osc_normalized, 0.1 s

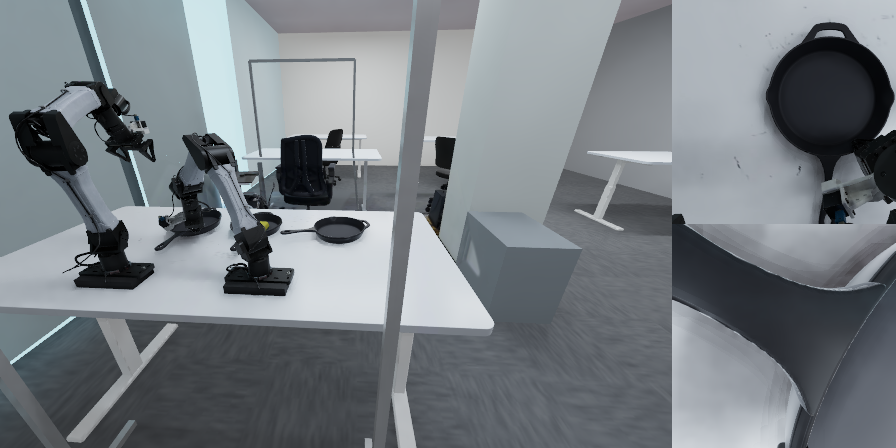R 292 140 31, 34 25 -91, 77 48 42, 4. L 275 279 328, 49 0 -87, 0 -100 0, 94. Camera -650 -505 487, 92 6 -40, 7 -100 0

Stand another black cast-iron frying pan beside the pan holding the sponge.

[-0.001, 0.002, 0.004, 0.000, 0.000, 0.000, 1.00, 0.000, 0.000, 0.000, 0.000, 0.000, 0.000, -1.00]
